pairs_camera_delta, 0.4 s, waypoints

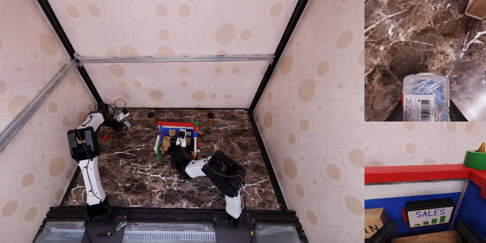R 11 83 880, 21 -68 70, 98 15 -14, 78. L -400 33 1071, 37 24 90, 74 51 -44, 49. Camera 885, -1 -64 -77

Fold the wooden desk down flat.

R: position x=+0 y=-4 z=+0 rotation rx=+0.0 ry=-0.1 rz=+0.2 grip=+1 | L: rotation rx=-0.1 ry=+0.0 rz=+0.0 grip=-44
